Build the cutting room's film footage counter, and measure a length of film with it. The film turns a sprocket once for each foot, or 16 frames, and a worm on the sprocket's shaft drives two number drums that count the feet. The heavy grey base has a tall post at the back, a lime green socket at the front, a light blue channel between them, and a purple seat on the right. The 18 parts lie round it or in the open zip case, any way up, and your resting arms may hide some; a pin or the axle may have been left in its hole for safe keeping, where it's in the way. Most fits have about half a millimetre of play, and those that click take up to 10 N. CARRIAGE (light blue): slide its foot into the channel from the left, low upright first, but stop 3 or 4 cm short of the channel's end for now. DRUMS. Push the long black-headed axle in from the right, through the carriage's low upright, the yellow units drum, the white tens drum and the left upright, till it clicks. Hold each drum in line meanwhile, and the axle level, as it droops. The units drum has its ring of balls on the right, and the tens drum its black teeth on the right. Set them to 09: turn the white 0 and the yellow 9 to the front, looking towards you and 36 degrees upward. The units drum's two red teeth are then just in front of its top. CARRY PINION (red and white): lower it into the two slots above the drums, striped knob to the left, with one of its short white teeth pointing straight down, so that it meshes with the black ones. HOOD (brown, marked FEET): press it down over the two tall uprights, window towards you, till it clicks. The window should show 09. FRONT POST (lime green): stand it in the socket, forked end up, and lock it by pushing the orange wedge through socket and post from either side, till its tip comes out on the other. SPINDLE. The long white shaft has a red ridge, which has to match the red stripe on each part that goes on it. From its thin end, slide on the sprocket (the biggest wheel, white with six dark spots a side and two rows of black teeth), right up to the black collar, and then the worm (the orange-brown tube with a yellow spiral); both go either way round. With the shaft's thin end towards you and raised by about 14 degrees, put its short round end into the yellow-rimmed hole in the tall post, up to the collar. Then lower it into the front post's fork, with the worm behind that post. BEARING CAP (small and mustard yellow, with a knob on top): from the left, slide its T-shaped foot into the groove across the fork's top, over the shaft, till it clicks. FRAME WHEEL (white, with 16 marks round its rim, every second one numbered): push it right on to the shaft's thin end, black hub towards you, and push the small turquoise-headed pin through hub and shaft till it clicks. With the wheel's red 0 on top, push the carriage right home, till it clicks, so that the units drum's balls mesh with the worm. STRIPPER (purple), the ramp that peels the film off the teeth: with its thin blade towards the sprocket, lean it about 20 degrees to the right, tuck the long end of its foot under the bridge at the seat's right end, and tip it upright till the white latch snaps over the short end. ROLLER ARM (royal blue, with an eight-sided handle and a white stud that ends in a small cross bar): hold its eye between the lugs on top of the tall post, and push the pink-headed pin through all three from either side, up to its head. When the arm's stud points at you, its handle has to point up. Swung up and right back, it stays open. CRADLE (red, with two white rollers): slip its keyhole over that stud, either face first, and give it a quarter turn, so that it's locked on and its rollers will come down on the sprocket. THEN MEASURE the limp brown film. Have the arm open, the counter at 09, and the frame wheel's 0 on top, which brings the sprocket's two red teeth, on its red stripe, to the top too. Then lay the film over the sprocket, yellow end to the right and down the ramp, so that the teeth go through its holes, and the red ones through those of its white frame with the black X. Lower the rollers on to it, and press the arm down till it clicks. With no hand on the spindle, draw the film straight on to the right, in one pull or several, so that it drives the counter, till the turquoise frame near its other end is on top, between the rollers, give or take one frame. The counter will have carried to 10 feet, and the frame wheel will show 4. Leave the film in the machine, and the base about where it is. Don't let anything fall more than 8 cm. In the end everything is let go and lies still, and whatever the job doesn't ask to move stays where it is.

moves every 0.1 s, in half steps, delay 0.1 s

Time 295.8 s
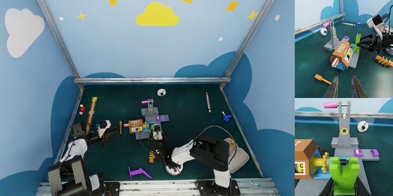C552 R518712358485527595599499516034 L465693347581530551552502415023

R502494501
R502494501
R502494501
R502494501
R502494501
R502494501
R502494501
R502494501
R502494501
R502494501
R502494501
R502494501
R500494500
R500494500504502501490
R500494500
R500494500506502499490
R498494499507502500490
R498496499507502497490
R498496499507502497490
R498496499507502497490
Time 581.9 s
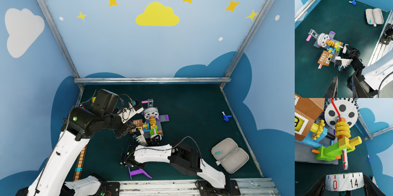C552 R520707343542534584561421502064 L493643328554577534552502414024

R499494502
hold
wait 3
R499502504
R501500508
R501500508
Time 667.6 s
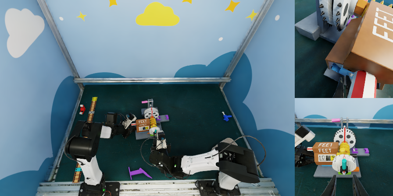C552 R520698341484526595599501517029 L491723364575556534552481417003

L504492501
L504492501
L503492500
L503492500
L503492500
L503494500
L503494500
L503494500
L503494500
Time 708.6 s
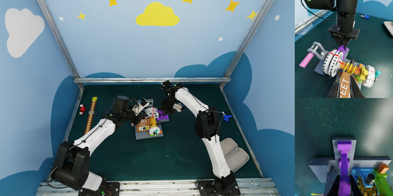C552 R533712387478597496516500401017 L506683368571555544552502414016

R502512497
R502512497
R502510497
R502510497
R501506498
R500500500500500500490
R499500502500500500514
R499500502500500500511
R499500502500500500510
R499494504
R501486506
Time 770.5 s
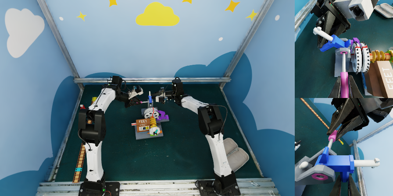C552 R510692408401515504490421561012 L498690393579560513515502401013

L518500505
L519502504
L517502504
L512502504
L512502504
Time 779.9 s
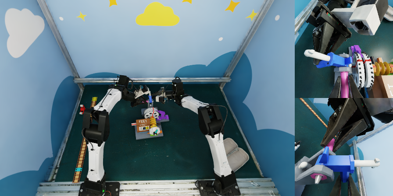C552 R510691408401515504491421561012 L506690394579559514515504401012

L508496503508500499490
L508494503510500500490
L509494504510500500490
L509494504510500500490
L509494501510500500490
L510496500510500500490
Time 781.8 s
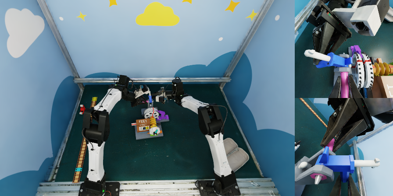C552 R510691408401515504490421561012 L506690394579560513516501401012

L507494507505500496490
L508494506507502497490
L510494507510502497490
L509494504510502497490
L510494502510502497490
L510496502510502497490
L510494502510502497490
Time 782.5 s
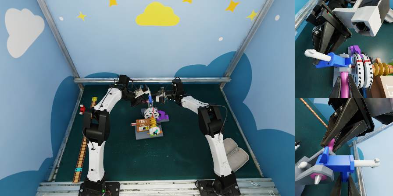C552 R510691408401515503490421561012 L506690394579560513516500401012

L510494502508502499490
L510494502508502499490
L510494502508502499490
L510494502508502499490
L510494502508502499490
L510494502508502499490
L510494502508502499490
L510494502508502499490
L510494502508502499490
L510494502508502499490
L510494502508502499490
L506496502506500499490
L500500503502498501490
L501502496497498500519
L500504490493500503519
L490488490493500503516
L476468486491498499500
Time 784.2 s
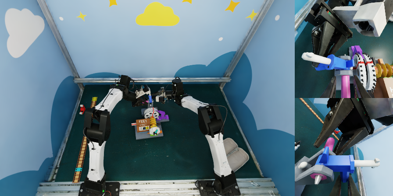C552 R510691408401514503491421561012 L508692395578561513516501401030

L470454484492498497500
R501502498497500498490 L470450484495498497500
L470448484
R501504498494500498490 L469446485
R501504496494500498490 L468448487498498496500
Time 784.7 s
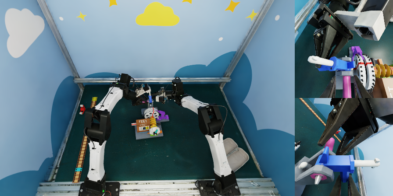C552 R510692408401515503490422561012 L507688396578561514516502401030

R501504496494500498490 L468452487
R501508496487500498490 L470462484
R501512498481500496490 L473464483
R501512498478500497490 L474468482
R501512498476500496490 L474472482
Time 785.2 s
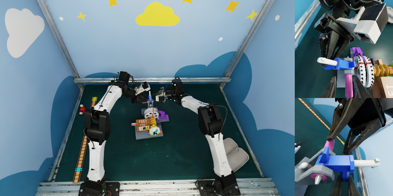C552 R510692408401516503490425566012 L507685396578561514517502401030

R498510499480500498490 L475470483
R498508499484500498490 L475470483
R500504500488500499490 L479470485
R500504503493500500490 L489468485
L500468486502502494500
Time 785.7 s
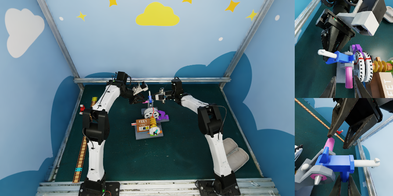C552 R510693407402517501489431572012 L503685396577562514518499402030

L505472489503504495500
L505484493
L504500498
L503508500
L502508501
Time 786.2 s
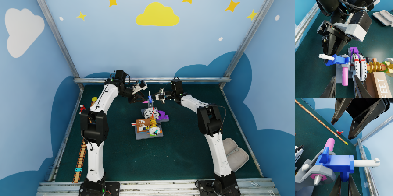C552 R510693407401517500488432573012 L503681394579560514517501401030

L502510501
L502510501
L502508501
L502508501
L500508503
L499508502
L499508502
R498492506516500502490 L500506507501494498507
R496484509531500505490 L499504512503488500507
R496478509544500507490 L493504510503484500500
R496474509552500510490 L486492510506482499500
R497470508555502509490 L478480511508480499500
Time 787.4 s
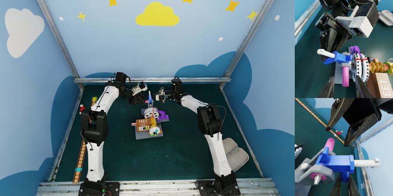C552 R510692408401514500489425565012 L503685394579560515521498402036

R498470506557504509490 L475476512510480500500
R498468506563506508490 L466482513509478501500
R499466504566506507490 L460488516509476501500
R500468503563506508490 L453492518509474501500
R499468502561506507490 L449490520510472502500
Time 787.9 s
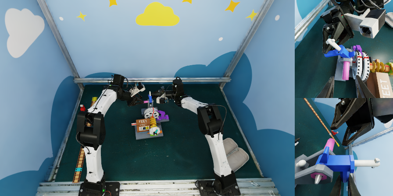C552 R510689408400509503493410544012 L499685394578559523530499404036

R500472500555506505490 L439490523512470501500
R500476500551506504490 L431490525513466502500
R500480500541508504490 L418494523513462502500
R500486500532508503490 L408498523513460502500
R500488500526508501490 L413496522513464502500
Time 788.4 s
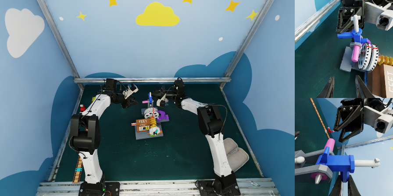C552 R510686408400504504497403524012 L487688395572558537546500411036

R500492500520506499490 L413496522513464502500
R500492500516506499490 L410498520512464501500
R499494502514506498490 L405502516510462502500
R499494502511508498490 L422496516510470502500
R499494502511508498490 L421496515510470502500
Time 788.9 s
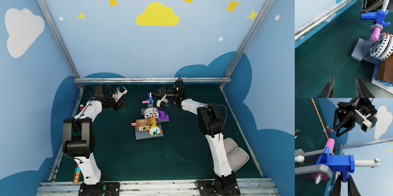C552 R510686408400503504498402521012 L471693396563558551563501422036

R499494502511508498490 L419498514510468502500
R499494502511508498490 L404504511510464502500
R499496502511506498490 L419498511509470504500
R499496502511508498490 L419496514509470504500
R499496502510508497490 L416496514512468504500
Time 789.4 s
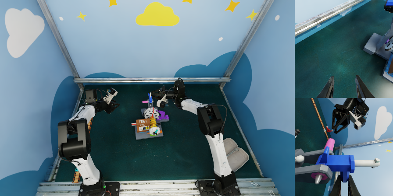C552 R510686408400503504498402520012 L457696397555557561574501433036

R499496502510508497490 L404504511509464504500
R499496502510508497490 L417502510509468504500
R499496502508508499490 L416498512509468504500
R499496502508508499490 L413500512509468504500
R500496503508508499490 L401506509508464503500
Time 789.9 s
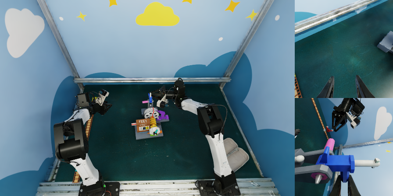C552 R510685408400503504498402519012 L443700397544556570584502446036

R499496502507508497490 L415506509508468503500
R500496503507508497490 L415512509505468503500
R499496502507508497490 L414518508505466503500
R499496502507508497490 L399526507503462502500
R499496502507506497490 L413530505502466501500
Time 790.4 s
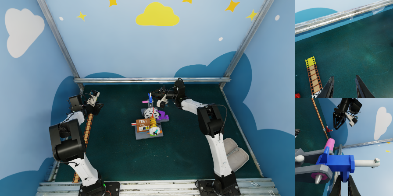C552 R510685408400503504498402519012 L428701398531554578592504461036

R500496503507508497490 L412532504502466501500
R500496503507508497490 L412530504502466501500
R499496502507508497490 L398532502502462501500
R499496502507508497490 L421526501502468501500
R499496502507508497490 L421524501502466501500
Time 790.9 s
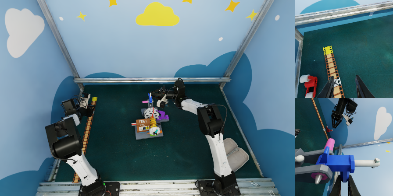C552 R510685408400503504498402519012 L413707398517555582598502478036

R500496503507508497490 L426520501503468502500
R499496502507506497490 L426522501503468502500
R499496502507508497490 L425522499500468503500
R499496502507508497490 L434518500500468503500
R500496503507508497490 L441512500503472502500
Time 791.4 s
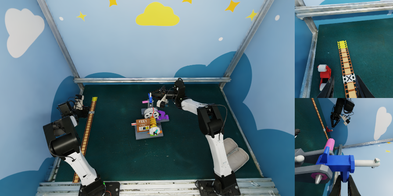C552 R510685408400503504498402519012 L403710398506555583600501492036

R499496502507508497490 L449508503503474502500
R499496502507506497490 L453508501505476503500
R499496502507508497490 L456508501503476502500
R499496502507508497490 L457508499502476504500
R499496502507506497490 L456510496502476504500
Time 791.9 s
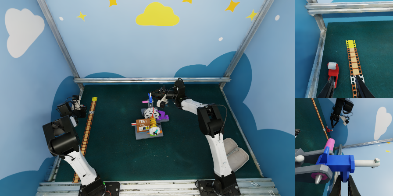C552 R510685408400503504498402519012 L398711398499555584600501501036

R500496503507508497490 L461510497502480504500
R500496503507508497490 L468512497502480501500
R499496502507508497490 L478514497502482501500
R499496502507508497490 L481512496502484501500
R499496502507506497490 L485510497500486503500
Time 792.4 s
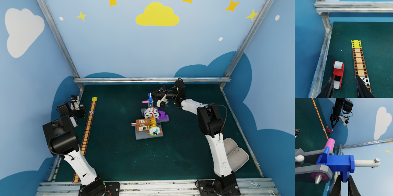C552 R510685408400503504498402519012 L396712398493555584600501507036

R500496503507508497490 L485508497500488503500
R499496502507508497490 L485508497500490503500
R499496502507506497490 L485508497500490503500
R499496502507508497490 L487508498500492503500
R499496502507508497490 L491508499502492501500
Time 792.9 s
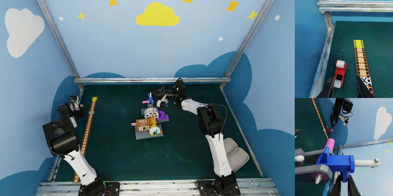C552 R510685408400503504498402519012 L395712398490555583599502510036

R499496502507508497490 L493506500
R500496503507508497490 L496502499
R500496503507508497490 L496498502
R499496502507506497490
R499496502507508497490
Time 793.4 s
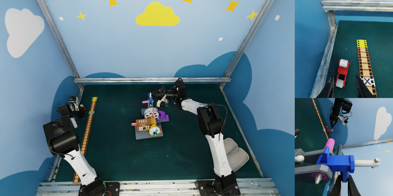C552 R510685408400503504498402519012 L393713398488554583599502513036

R499496502507506497490
R500496503507508497490
R500496503507508497490 L500510514
R499496502507506497490 L496516527500502500500
R499496502507508497490 L493518534
R500496503507508497490 L494506540
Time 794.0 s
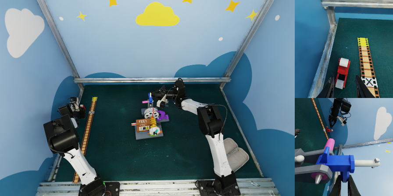C552 R510685408400503504498402519012 L393718399489556582599501513036

R499496502507506497490 L496490534505502503500
R499496502507506497490 L498486530507502505500
R499496502507508497490 L498488528505502503500
R499496502507508497490 L498494528505502503500
R499496502507508497490 L499494529
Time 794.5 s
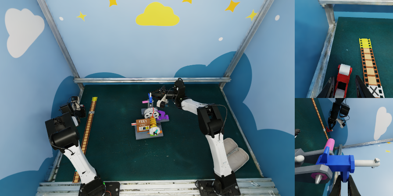C552 R510685408400503504498402519012 L392720403489555583599502512036

R500496503507508497490 L499494529
R499496502507508497490 L499490526
R499496502507508497490 L499486522
R499496502507506497490 L498486516
R500496503507508497490 L500484514
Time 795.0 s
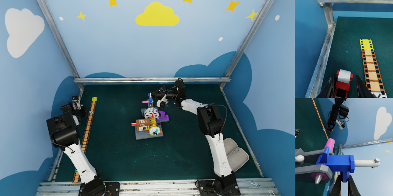C552 R510685408400503504498402519012 L392721405489555583599502512036

R499496502507508497490 L500484514
R499496502507508497490 L500484514
R500496503507508497490 L499488512
R499496502507506497490 L500494507
R499496502507506497490
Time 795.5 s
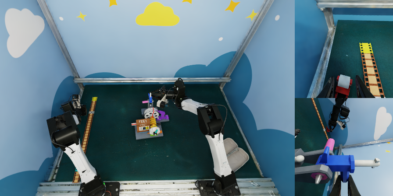C552 R510685408400503504498402519012 L392719407489554584599503512036

R500496503507508497490
R500496503507508497490
R500496503507508497490
R499496502507506497490
R499496502507508497490
R499496502507508497490 L501500498500502500464
R500496503507508497490 L501500498500502500464
R500496503507506497490 L501500498500502500477
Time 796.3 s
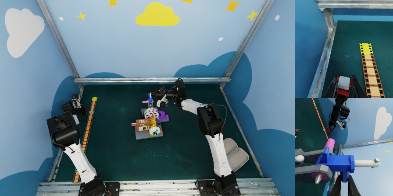C552 R510685408400503504498402519012 L392719407489554584599503512024

R499496502507506497490 L501500498500502500477
R499496502507508497490 L501502498500502500477
R500496503507508497490
R499496502507506497490
R499496502507508497490
R499496502507508497490
R500496503507508497490
R500496503507508497490
R499496502507506497490
R499496502507506497490
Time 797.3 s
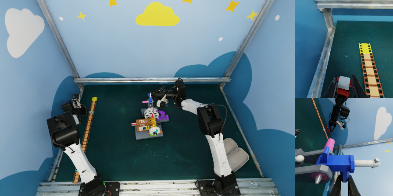C552 R510685408400503504498402519012 L393719407490553584599503511024

R499496502507508497490
R499496502507508497490
R499496502507506497490
R500496503507508497490
R500496503507508497490
R502490501519506501490
R503482502534504504490
R503478500543504506490
R502478497547504506490
R501478496549504507490
R502480494547504506490
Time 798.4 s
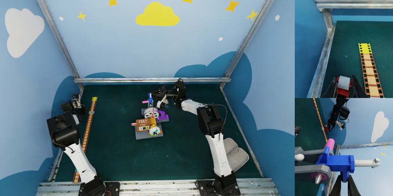C552 R510684407400500504500400507012 L393719407490553584599503510024

R501484496541504504490 L501508496496498499490
R501486496537504504490 L503514492492500497490
R500490497528504502490 L503492492493498495490
R500492497523504502490 L501470491493498495490
R500492500519504501490 L511456491493500493490
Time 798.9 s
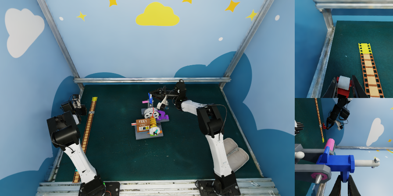C552 R510683406400498504502400495012 L393719407490554584599502510024

R500494500519504501490 L519444491492500490490
R500494500516506502490 L532436493495500487490
R500494500516506502490 L543428498497500483490
R500494500514506500490 L563420501498502479490
R500496500513504499490 L578418501496504475490
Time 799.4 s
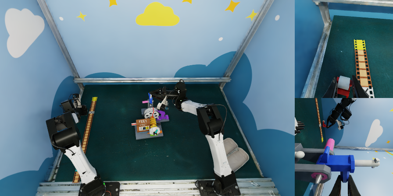C552 R510682406400497504503400493012 L398716404495561579599495510024

R499496502512504501490 L584414498495504472490
R499496502512504501490 L587414498495504472490
R499496502510504500490 L584414498497502473490
R499496502510504500490 L584414498497502473490
R499496502510504500490 L586414497497502473490
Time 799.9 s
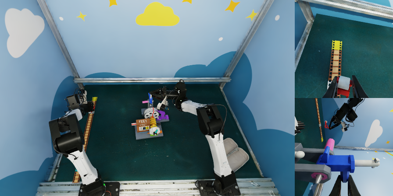C552 R510682406400497504503400492012 L415708404507565576598481507024

R499496502510504500490 L586412497498502472490
R499496502510504500490 L562424495501500478490
R499496502510504500490 L564422496501502478490
R499496502510504500490 L568422494499502477490
R499496502510504500490 L581414496500502476490
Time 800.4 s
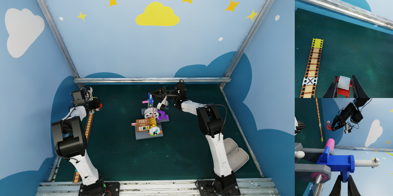C552 R510682406400497504503400492012 L428701403518567572595468506024

R499496502510504500490 L568418497501502481490
R499496502510504500490 L568418497502502480490
R499496502510504500490 L569418495501502478490
R499496502510504500490 L579416492498502474490
R499496502510504500490 L568422494501502478490
